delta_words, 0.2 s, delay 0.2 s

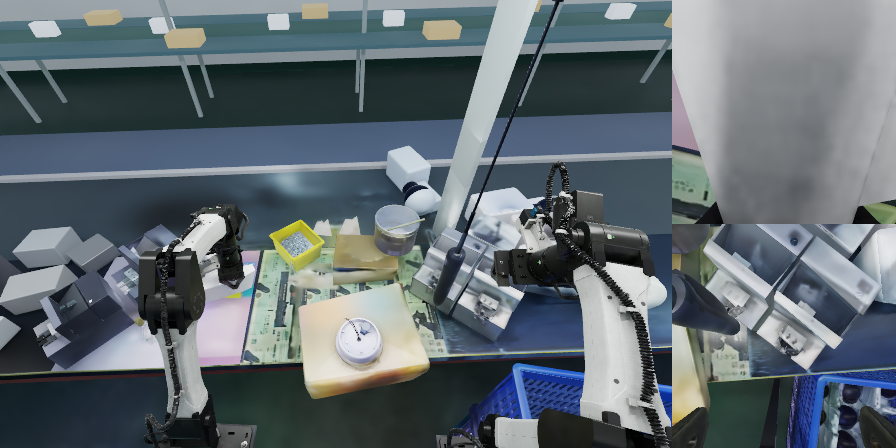R 369 544 385, 3 89 46, 100 -1 -4, 94. L -320 776 541, -10 99 -3, -31 0 95, 50. Camera 849, -1 71 70, 100 2 0

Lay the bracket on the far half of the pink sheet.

L down 24 ccw 2 tipright 1 close 41
